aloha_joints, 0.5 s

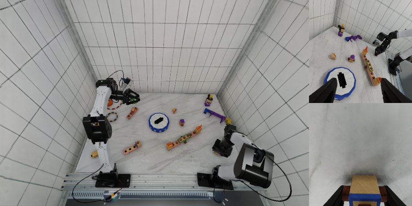R joints -18 79 36 -48 0 14, 174 -380 19, 0 1 -100, -61 -79 0, 53. L joints 3 118 122 -91 76 63, 399 164 324, 7 -97 -25, -91 -17 39, 60. Camera -129 61 893, 65 0 -76, 0 -100 0
[0.060, 2.061, 2.132, -1.591, 1.318, 1.104, 0.65, -0.310, 1.376, 0.636, -0.834, -0.002, 0.249, 0.57]

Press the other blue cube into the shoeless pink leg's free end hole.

[-0.071, 1.989, 1.921, -1.442, 1.195, 1.200, 0.60, -0.280, 1.297, 0.760, -1.017, -0.026, 0.275, 0.13]
